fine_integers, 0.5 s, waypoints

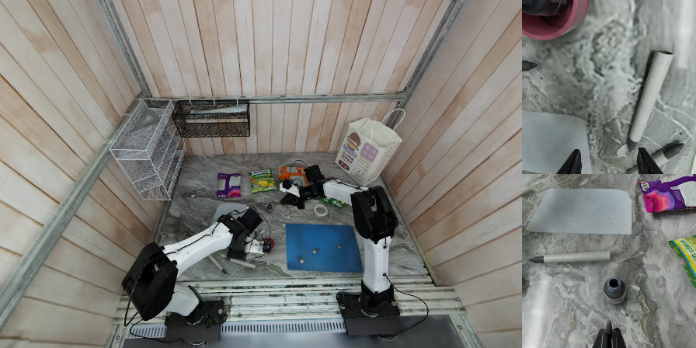R 404 -42 85, 3 83 -55, 100 -7 -7, 6. L 198 146 77, 13 1 -99, -98 16 -13, 42. Camera -117 61 905, 64 -1 -76, -3 -100 -2
40414,-4164,8511,-17048,-15292,-8488,634,19826,14602,7660,-19657,23069,-1200,4226

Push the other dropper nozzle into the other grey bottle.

40697,-3573,9723,-16183,-15599,-9153,0,17539,15371,6390,-18125,24391,899,3569
